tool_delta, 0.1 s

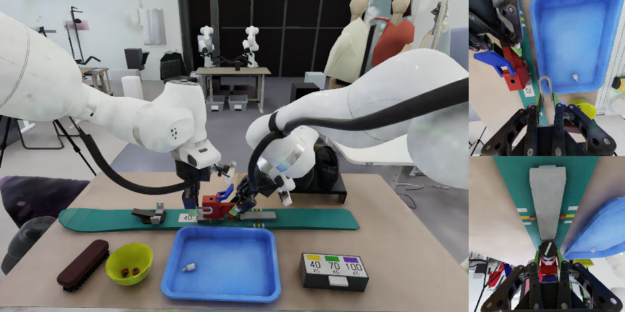R -2 532 651, -60 80 -2, 3 0 -100, 37. L -112 467 567, -1 100 0, -1 0 -100, 27. Camera 590, 0 47 88, 100 0 0

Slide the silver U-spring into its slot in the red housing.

R500500500500500500463 L465461502500501499473
